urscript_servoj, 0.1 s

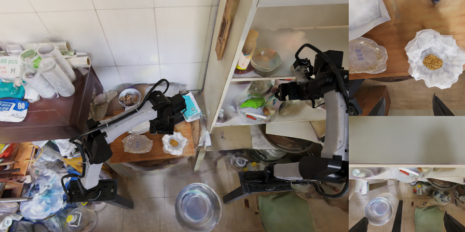R joints -13 78 99 -84 -5 -12, 279 -447 321, 48 -1 -88, 0 -100 1, 92. L joints -57 120 115 -87 -1 -52, 216 71 151, 1 4 -100, -8 -100 -4, 54. Camera -150 22 933, 50 -1 -87, -5 -100 -2
servoj([-0.2289, 1.3627, 1.7328, -1.4604, -0.0936, -0.2019]) # right
rq_move(0) # right
servoj([-0.9985, 2.1013, 2.0030, -1.5113, -0.0193, -0.9127]) # left
rq_move(104) # left

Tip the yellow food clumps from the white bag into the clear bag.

servoj([-1.0290, 2.1695, 2.0307, -1.4636, 0.0094, -0.9617]) # left
